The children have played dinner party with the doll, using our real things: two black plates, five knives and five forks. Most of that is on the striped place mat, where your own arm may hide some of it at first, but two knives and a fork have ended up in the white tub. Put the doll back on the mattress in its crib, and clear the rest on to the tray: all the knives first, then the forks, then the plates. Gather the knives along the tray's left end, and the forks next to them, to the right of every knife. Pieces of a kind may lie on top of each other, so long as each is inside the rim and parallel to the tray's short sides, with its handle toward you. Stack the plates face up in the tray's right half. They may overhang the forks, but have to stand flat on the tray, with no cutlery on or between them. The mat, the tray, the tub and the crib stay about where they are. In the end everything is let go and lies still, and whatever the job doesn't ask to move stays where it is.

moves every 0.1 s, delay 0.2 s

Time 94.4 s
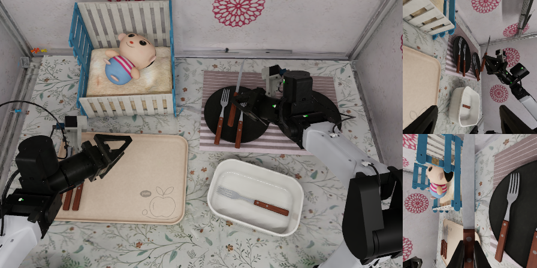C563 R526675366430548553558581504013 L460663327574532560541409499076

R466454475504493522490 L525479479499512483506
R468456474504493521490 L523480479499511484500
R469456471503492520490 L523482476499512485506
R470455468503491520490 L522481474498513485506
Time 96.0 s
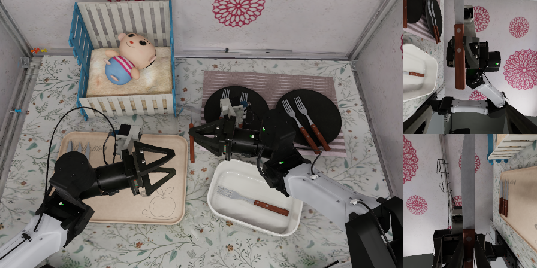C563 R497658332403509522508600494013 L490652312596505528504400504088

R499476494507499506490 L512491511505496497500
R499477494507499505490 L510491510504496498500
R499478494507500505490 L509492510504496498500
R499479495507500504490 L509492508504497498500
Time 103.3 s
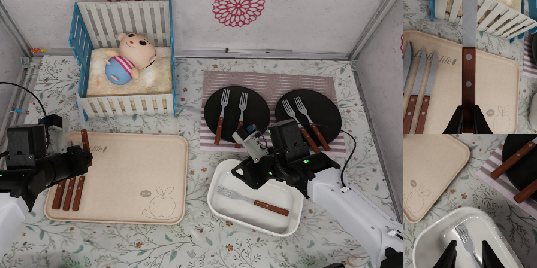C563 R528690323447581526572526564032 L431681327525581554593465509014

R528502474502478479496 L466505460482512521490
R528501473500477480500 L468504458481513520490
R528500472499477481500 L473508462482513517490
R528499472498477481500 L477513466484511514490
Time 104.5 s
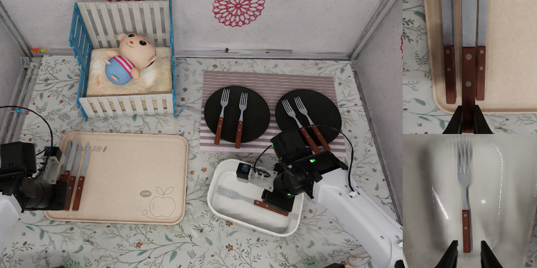C563 R546695307481598507535500594029 L414699306502597523600500494014

R501493494 L498512503
R501493494 L499511501
R501494495 L499510500
R501496496 L499509499
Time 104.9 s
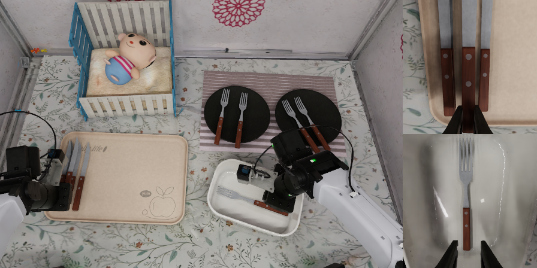C563 R546695306482598507533500594029 L414704307501597525600500494014

R500499498 L499510499
L499511498
L499509498
L499505498
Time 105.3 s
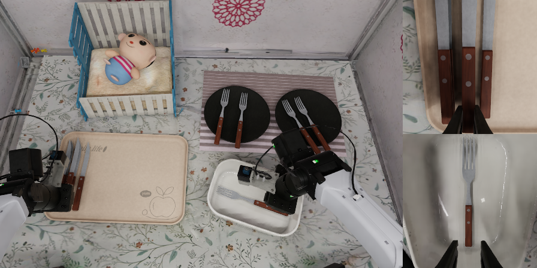C563 R547693305483598506532500595029 L414707308501597525600501494014

L499502499
L500502498
L500502497
L500502496
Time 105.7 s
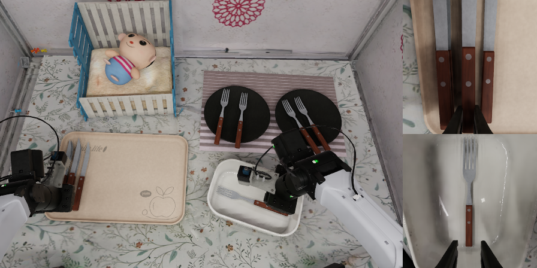C563 R547693305483598506532500595029 L413708308501597526600501494014

L500502496
L500502496
L500502496
L500501497
L500501497
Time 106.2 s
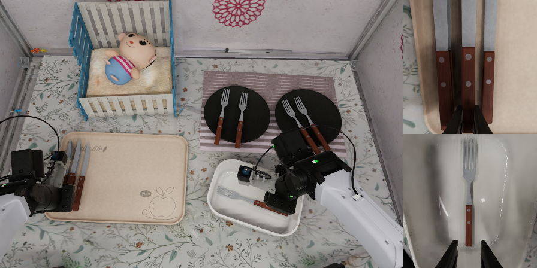C563 R547693305483598506532500595029 L413708308501597526600501494014

hold
hold
hold
hold
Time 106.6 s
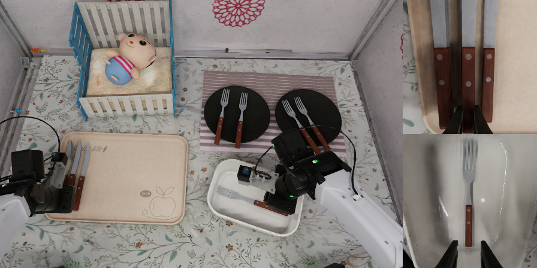C563 R547693305482598506532500595029 L413708307501597524600501493014

hold
L500500501500500500514
L500500501500500500508
L500500501500500500506
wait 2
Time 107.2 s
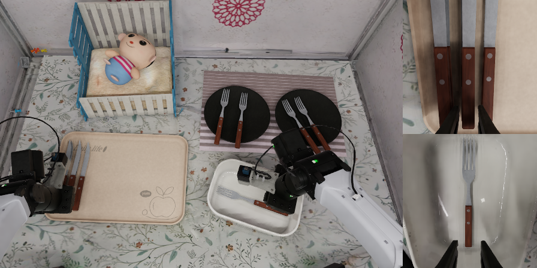C563 R547694305482598506532500595029 L413709307501597524600501494024

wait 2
R500513499 L500485501
R499525499 L500473501
R499526498 L500472502
R500529496 L499469503
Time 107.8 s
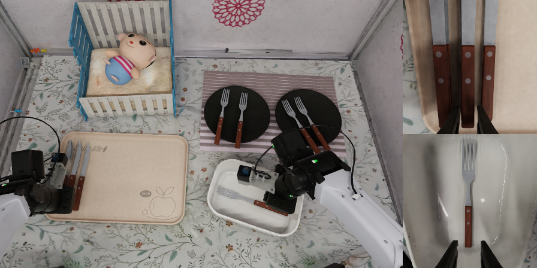C563 R546694306482598507532499595029 L413708306501597523600500494022

R500525499 L500473499
R500525499 L501474498
R500523498 L500476499
R500517499 L500482498
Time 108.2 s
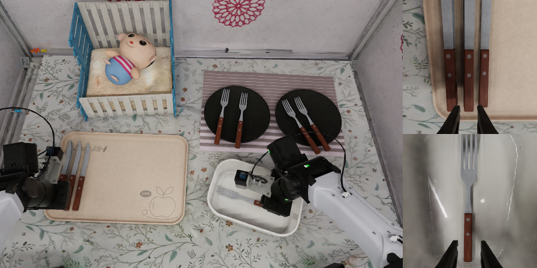C563 R546702305482598506532500595029 L413700308501597524600501494022

R501514498 L500485498
R501513497 L500486499
R502515495 L500485501
R502515495 L500484503
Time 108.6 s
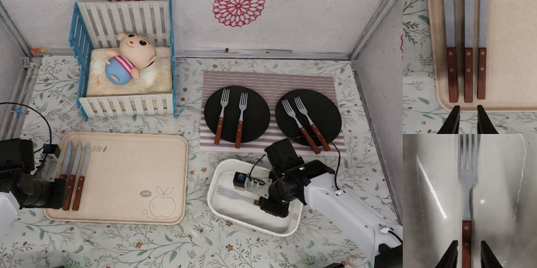C563 R546706306482598507531499595029 L413696307501597522600500494022

R502515494 L500484503
R502514495 L500485503
R502511494 L500488502
R503508494 L500490502
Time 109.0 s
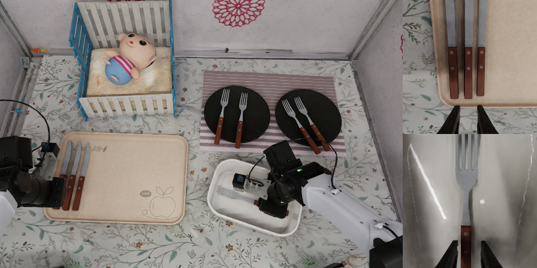C563 R546709306482598507531499595029 L413694307501598522600500494022

R503506494 L500491502
R503506493 L499491503
R503506493 L499491504503500500500
R503506493 L499492503
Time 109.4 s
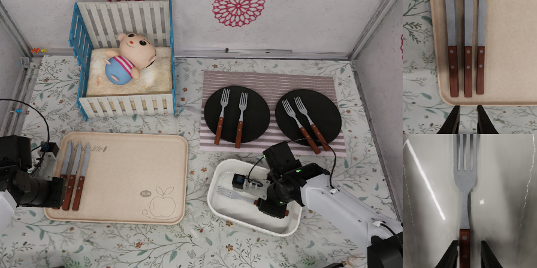C563 R545710306482598507531499595029 L414693306501598522600500494022

R503505494 L500495502
R502503496
R501502498
hold
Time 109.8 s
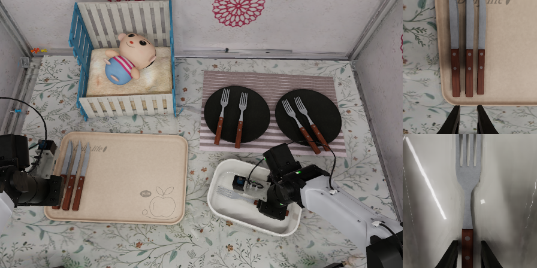C563 R546711305482598506532500595029 L413691307501597524600501494022

hold
hold
R500500500500500500471
R500500500500500500471
R500500500500500500488
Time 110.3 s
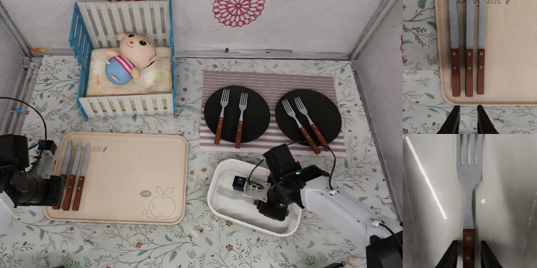C563 R546712305482598506532500595021 L413691307501597524600501494022

R500500500500500500488
R500500500500500500488
R501485499 L504499505502498498500
R501470498 L508498510505497495500
R501470498 L508498510505497495500
R500460501 L511498513507496493505
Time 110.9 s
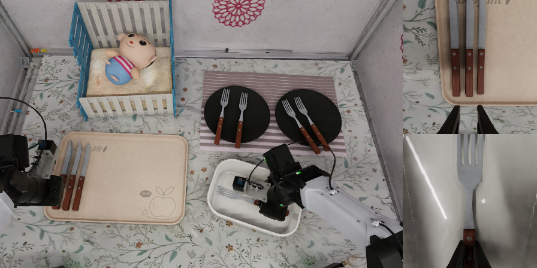C563 R546711304483598505532501595013 L413691307501597524600501494022

R501456498 L514497514508495492505
R502450496 L517497516509495490500
R502459497 L514499512507496492500
R503460494 L515500512507495491505
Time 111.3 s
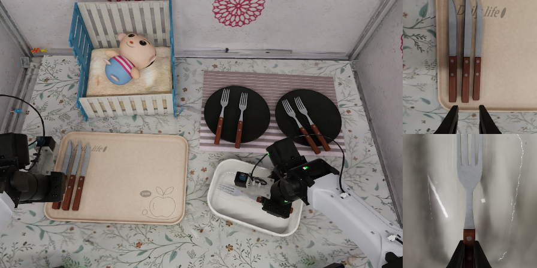C563 R546703305483598506532500595013 L414690310503596529600497497026

R504459492 L516501513507495490505
R503451493 L519501514508494488500
R503456495 L516501512506495490500
R497459499501505504490 L519499514508494488505
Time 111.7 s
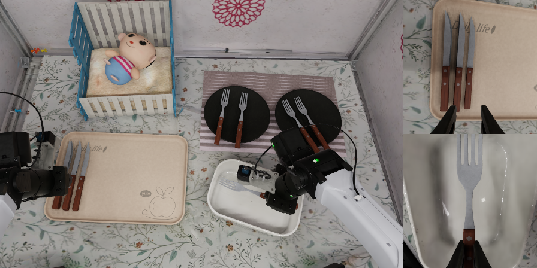C563 R546691304483598505532501595013 L418688314508593536600491501030

R492461504500510507490 L522497516509494486505
R490465506501510508490 L521498514508495487500
R482475514501514513490 L524495516509494484505
R477488517500517516490 L527493518510494482505
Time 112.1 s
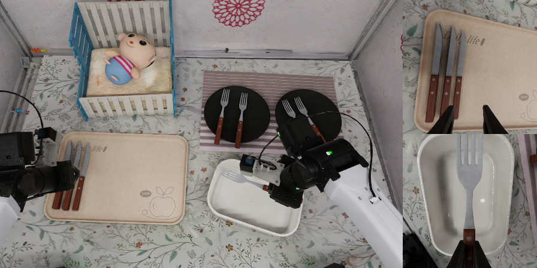C563 R545678306480598509537499593013 L422687319515589544598481506035

R472493524501520519490 L531490519511494479507
R467491530503521521490 L532487519512495478500
R465491532503521523490 L533485519511495477507
R465492532502521524490 L534483517511496476505
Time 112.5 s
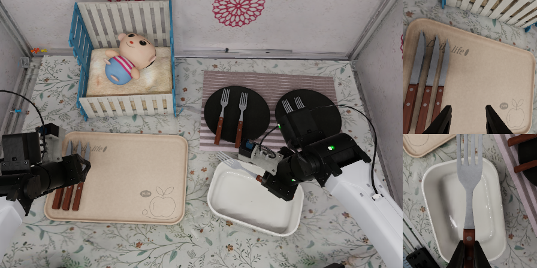C563 R540675311471595513551504586013 L429685323524582552594466509043

R465491532501521525490 L535481515510497475507
R464489532501520526490 L535480512509498474505
R463486531501518527490 L536478510508500474507
R463485530500517528490 L536477508508501474505
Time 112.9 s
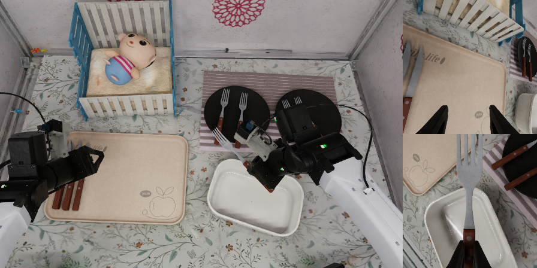C563 R533675319458588521567515573013 L438681328537571560584447510051

R463482529499516528490 L536476505507503474507
R463480528499515529490 L536475502506504474505
R463477526498514530490 L536473499505505474507
R464475524497512530490 L536472496505506474505
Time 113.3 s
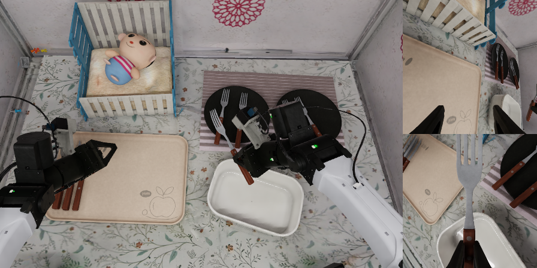C563 R524675326445578528575532558013 L447675330551557564570429507060

R465472522497511530490 L535472492504508475507
R466470521496509531490 L534472489503509475505
R468468517495507531490 L533472486502510476508
R469466515495506531490 L532472483501511476505
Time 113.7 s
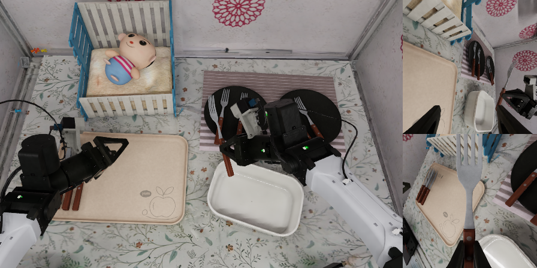C563 R516673332432565532572554544013 L456669329565543563553415502069

R470464512494504531490 L531472480501513477507
R471463509493502531490 L530472477500514478505
R473462505492500531490 L529473474499515479508
R475462502492499530490 L528473471499516479506
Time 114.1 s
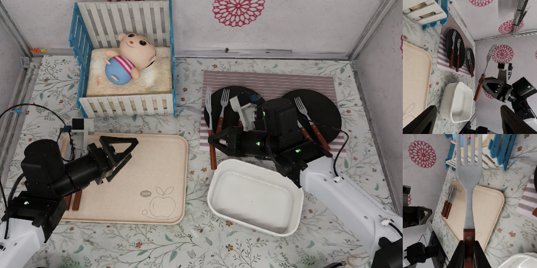C563 R509669335420550533559575530013 L465662325578528556534406500078

R477461497491496529490 L526474469498517480508
R478461495490495529490 L524475467498517481505
R480461491490493528490 L526477473498516484505
R482462487490491527490 L528480478499514487500
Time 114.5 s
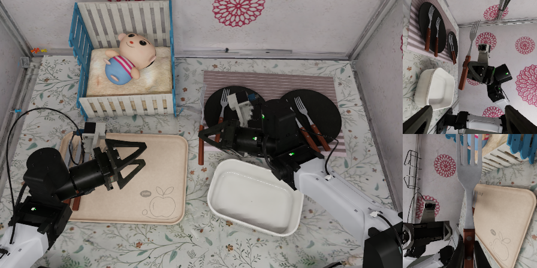C563 R503664335410532529538591517013 L473655318588514544515401500088

R485463486491490524490 L531486489500509491500
R488464486493490521490 L533493499501505494500
R491468488497491517490 L531494507502501496500
R493473490499493514490 L527491512504498496500
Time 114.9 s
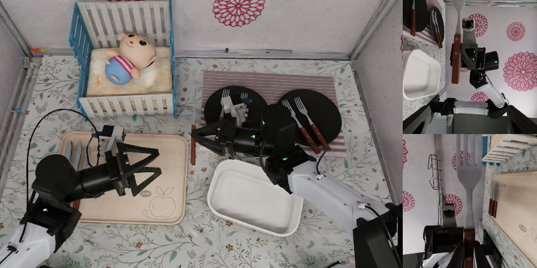C563 R498659333403516521516599502013 L482652312595505531505400503092

R495477492502495510490 L519486512505497496500
R497481494503496507490 L515486510505497496500
R498483496505497505490 L513488509505497497500
R499486497506498504490 L512491507504498497500
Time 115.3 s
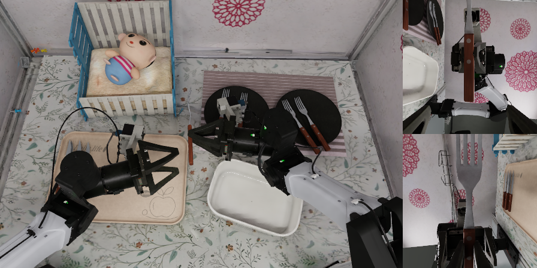C563 R496655330401506516506600495013 L491653314595505529505400504092

R499487498506498504490 L511492506503499497500
R499488498507499503490 L510493506503499497500
R499490498506499503490 L510492505504499497500
R499494499504499502490 L510491504504499497500
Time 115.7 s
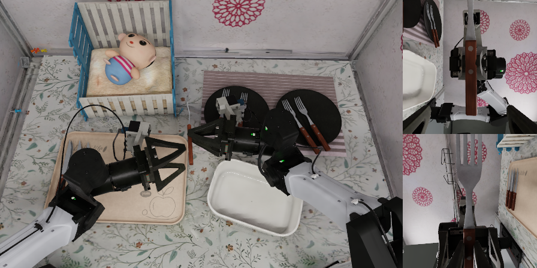C563 R496653330401504514503600495013 L494652315595505530504400503092

R499496499 L509491504504499497500
L506491503504499497500
L504492503503499497500
L503493502503500498500
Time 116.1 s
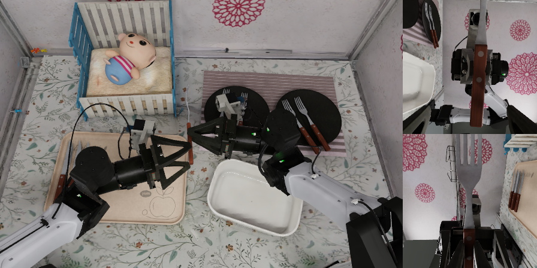C563 R496651330401501513501600500013 L497652316595505531504400503092

L503493501503500498500
L503493500503500498500
L502495500503500498500
L502495500502500498500
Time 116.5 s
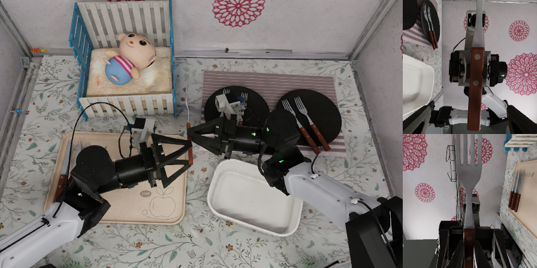C563 R496651330401501513501600500013 L497651317595504531504400502092

L501496501
L500497500
hold
hold
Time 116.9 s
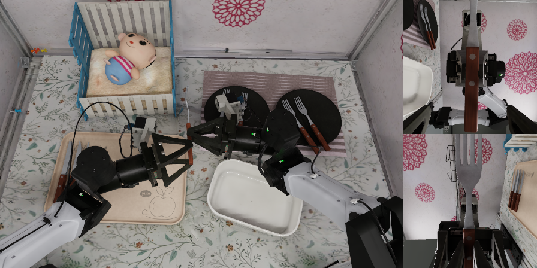C563 R496651330401501513501600500013 L498650317595503531503400501092

hold
hold
hold
L500501500500500500460
L500501500500500500460
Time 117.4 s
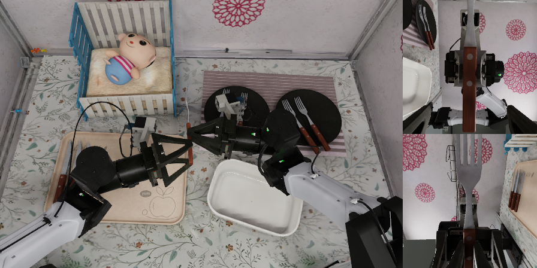C563 R496651330401501513501600500013 L498650317595502531502400500092

L500501500500500500460
L500501500500500500460
L500501500500500500460
L500501500500500500477
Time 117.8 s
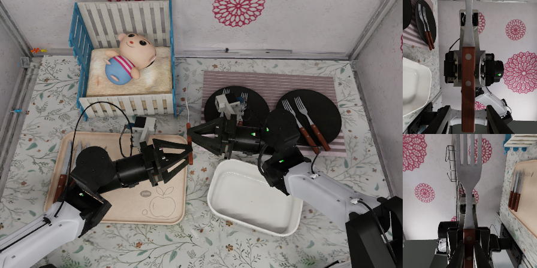C563 R496651330401501513501600499013 L498650317595502531502400500033

L500501500500500500487
L500501500500500500487
L500501500500500500487
R500500500500500500521
R500500500500500500521
R500500500500500500517
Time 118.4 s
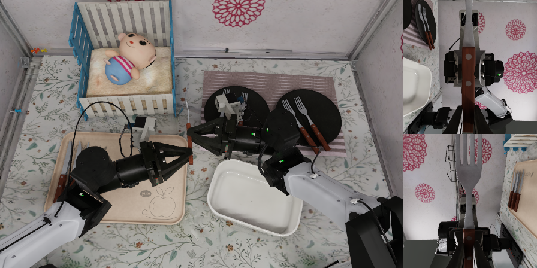C563 R496651330401501513501600499014 L498650317595502531502400500014

hold
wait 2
R513500500500501499500 L487501496
R526500500 L474501492500499501490
R526503514499505496500 L466506496501496505490
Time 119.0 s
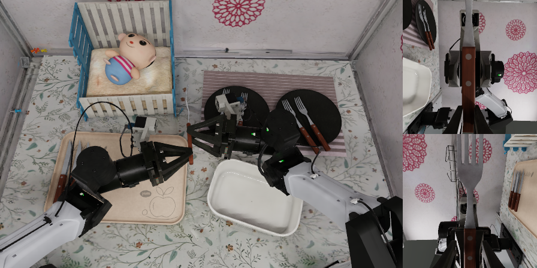C563 R496651330401501513501600499032 L498650317595502531502400500014

R521503527499509493500 L465508501503494509490
R510501527500509492500 L475513503502496511490
R502501534501510491500 L480523507500495514490
R498510540499512488500 L483527510499494516490
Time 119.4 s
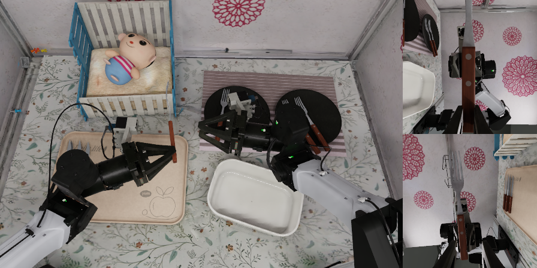C563 R502653335402506518505600495032 L488649318592503539504400497014

R496517544497514487500 L484524512501493516490
R497522545496515484500 L481520515503491517490
R497524544496515482500 L477517518505490519490
R499520534497512484500 L480512515504491517490
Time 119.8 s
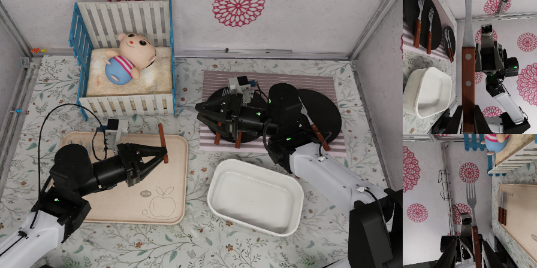C563 R501654346405515528514599494032 L483658321588516544518402500014

R501523533497512481500 L476514514504491519490
R503527532496512478500 L473518512503491522490
R504530533496511475505 L467522512503491525490
R507533530496511473505 L464524510502492528490
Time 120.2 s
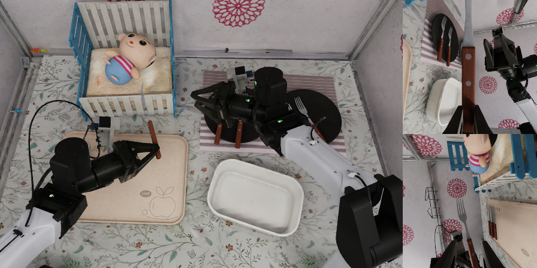C563 R499658358412530538527595488032 L477663326580529552534406500014

R511536523495509471500 L462524505500494529490
R514536519495508470500 L461524501499496530490
R517535513495506470500 L460523495498498530490
R519534509495505469500 L460524491497499530490
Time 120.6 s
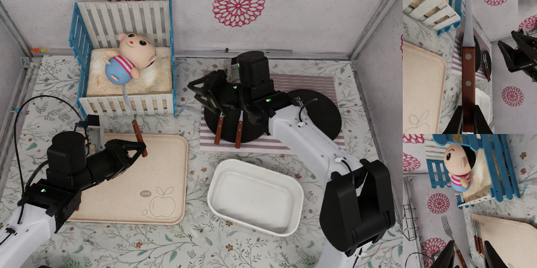C563 R499665368426550544547586482036 L467670330565547560556417503014

R521533504494503469500 L460522487495501530490
R523531502494501468500 L460520484494502530490
R525529498494500468500 L459518481492504529490
R528528495494499468500 L459517477491505529490
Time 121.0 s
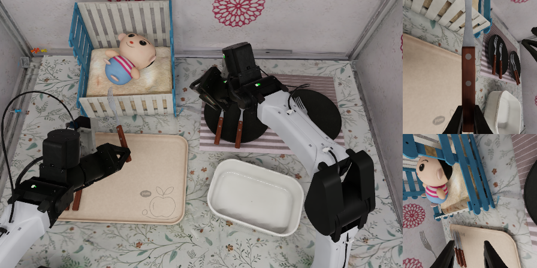C563 R502672372443569545567570476036 L456678329549564559576436506014

R530526491493498468500 L459516473489506528490
R530524489493497468500 L460514470488508528490
R532520487492496468505 L461511466487509527490
R533518485492495468505 L462509464486510526490
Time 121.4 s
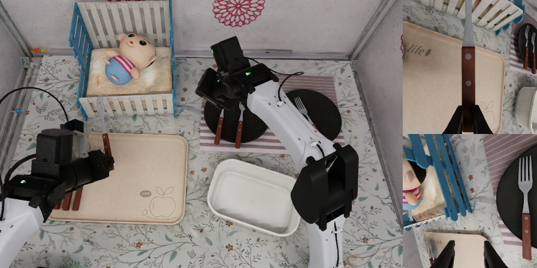C563 R506677373464583542584549475036 L445683325532579553591459508014

R534516483492494469500 L462507461485511525490
R535516482491494469500 L463506459484511525490
R532520483491494472500 L467510462485510522490
R529524485492495475500 L472515465486510519490
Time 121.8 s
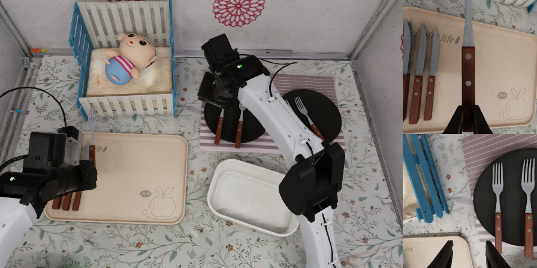C563 R512680370485592536594525478041 L434686317515590542598482503014

R524532487494496481500 L480523473489507512490
R518537491496498487500 L487532479491504508490
R513539494497499491500 L493537483493502504490
R508529500501499496500 L495534490496501503490
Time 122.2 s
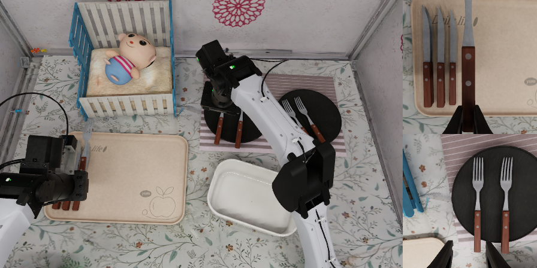C563 R518687367501596529598504482041 L427690311503594533600498496014

R504520505504500498500 L497530495
R503516505504500499500 L497526497
R503507505504500499500 L498519498
R503505504504500499500 L498516497
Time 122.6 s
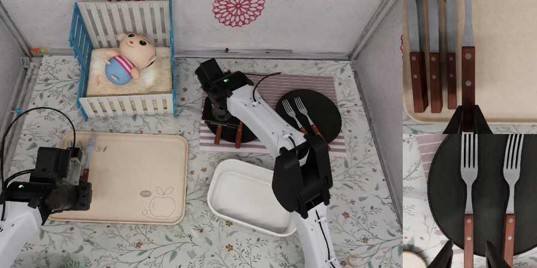C563 R520699365505597525598499482041 L426700308501596529600500495014

R505506502503500498500 L499514497
R506507500 L498515494
R506504500 L498514493497501501490
R505502501 L498513492497501501490
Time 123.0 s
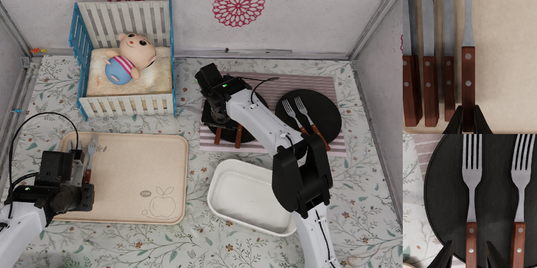C563 R519704366505596527598500482041 L426705309501595531600500496014

R505503500 L498512492497501500490
R506505499 L498513492496501500490
R507506498 L499511491496501500490
R507504498500500497500 L499509491496500500490
